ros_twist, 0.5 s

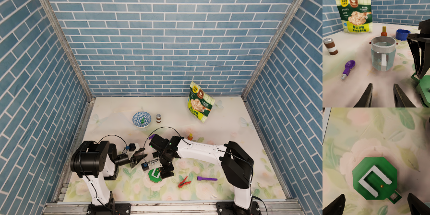R 178 67 59, -13 29 -95, 94 34 -2, 90. L 269 150 60, 38 -91 -18, -92 -39 2, 33. Camera -112 71 916, 63 -2 -77, -2 -100 1

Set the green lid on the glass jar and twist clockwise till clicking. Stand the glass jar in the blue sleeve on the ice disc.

right_twist: {linear: {x: -0.014, y: 0.014, z: -0.028}, angular: {x: 0.00, y: 0.00, z: 0.00}}
right_gripper: {position: 0.090}
left_twist: {linear: {x: 0.039, y: -0.092, z: -0.013}, angular: {x: 0.01, y: -0.02, z: 0.01}}
left_gripper: {position: 0.034}
